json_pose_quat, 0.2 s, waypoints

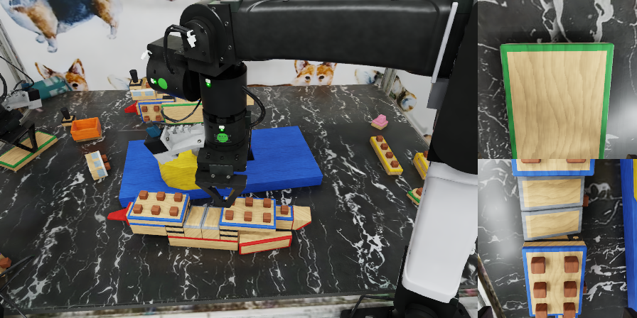R 183 -38 152, 0 -1 -100, 99 -15 1, 82. L 452 467 37, 16 -10 -98, -44 -90 2, 89. Camera -158 -35 505, 74 -4 -67, -6 -100 0
{"right": {"position": [0.183, -0.038, 0.152], "rotation": [0.006, 0.757, 0.653, -0.002], "gripper": 0.082}, "left": {"position": [0.452, 0.467, 0.037], "rotation": [0.031, 0.969, -0.225, 0.092], "gripper": 0.089}}

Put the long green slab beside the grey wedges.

{"right": {"rotation": [0.005, 0.758, 0.653, -0.001], "gripper": 0.083}, "left": {"position": [0.456, 0.464, 0.018], "rotation": [0.027, 0.969, -0.226, 0.093]}}
